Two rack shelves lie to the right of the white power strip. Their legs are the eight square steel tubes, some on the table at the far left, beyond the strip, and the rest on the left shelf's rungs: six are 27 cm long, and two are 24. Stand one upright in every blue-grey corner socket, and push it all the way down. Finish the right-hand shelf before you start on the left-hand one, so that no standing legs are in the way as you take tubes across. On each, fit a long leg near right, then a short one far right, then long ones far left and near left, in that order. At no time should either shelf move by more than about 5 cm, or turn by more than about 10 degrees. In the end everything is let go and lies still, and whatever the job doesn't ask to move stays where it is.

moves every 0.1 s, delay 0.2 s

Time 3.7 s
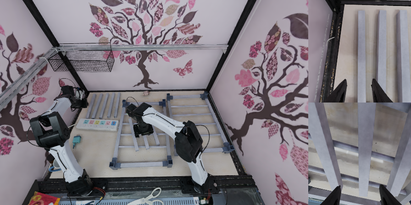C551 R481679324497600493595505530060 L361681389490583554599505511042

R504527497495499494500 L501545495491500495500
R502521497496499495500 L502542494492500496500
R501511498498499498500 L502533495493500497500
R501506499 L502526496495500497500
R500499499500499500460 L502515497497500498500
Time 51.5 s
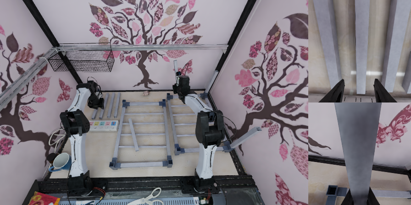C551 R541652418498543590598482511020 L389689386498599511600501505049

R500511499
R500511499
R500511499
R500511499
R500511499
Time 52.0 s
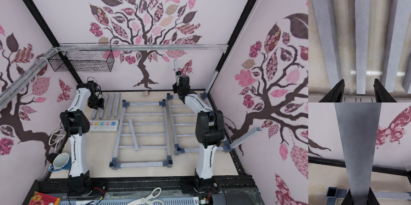C551 R541652418498543590598482510020 L389689386498599510600501505049

R500510499
R500510499
R500509499
R500508499
R500507500
R500505500
R500504500
R500504500
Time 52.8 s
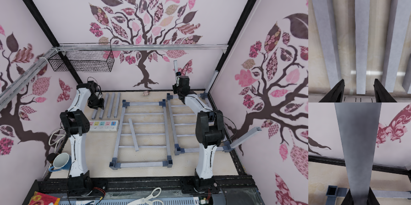C551 R542653418498544590598482511020 L389689386498599510600501505049

R500504500
R500504500
R500503500
hold
hold
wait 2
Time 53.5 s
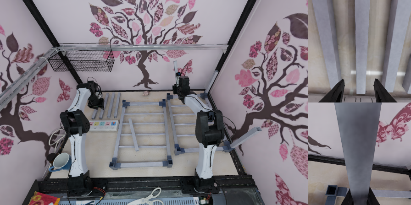C551 R541654418498544590598482511020 L389689386498599510600501505049

R493493504504501500490 L501511499497500499500
R486485507508502500490 L501521497495501499500
R474484510511501501490 L502531496493501498500
R463483512513500501490 L502538496492501498500
R463487512512500501490 L502532496493500498500
R467490511511501501490 L502524497495500498500
R478490510509501502490 L501512499
R486487509509502502490 L501507501
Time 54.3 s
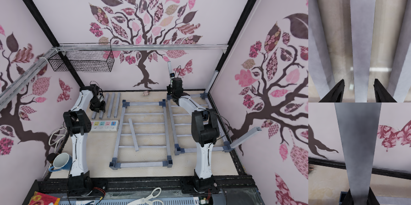C551 R528656420496539592597481512020 L389699384499600502600501505049

R493486508508502502490 L502506501
R497487507508502502490 L502506501
R498492506507502502490 L501506501
R498498505506502501490 L501506501
R498506503504501501490 L501505500
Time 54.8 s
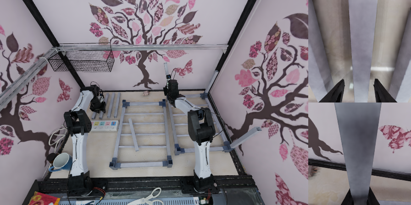C551 R525658421496535594598481511020 L389699384500600502600500505049

R497511502503501501490 L501502500
R497510501503501501490
R498512500
R497513500
R497514500
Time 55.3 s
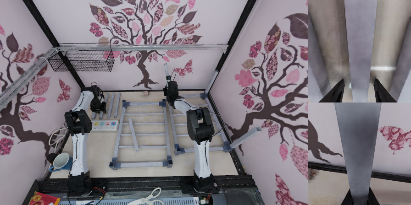C551 R525659422496530595598482510020 L389700384501600501600499505049

R494514500
R491514499
R487515498497501499490
R484515498496500499490
R487514499496500499490
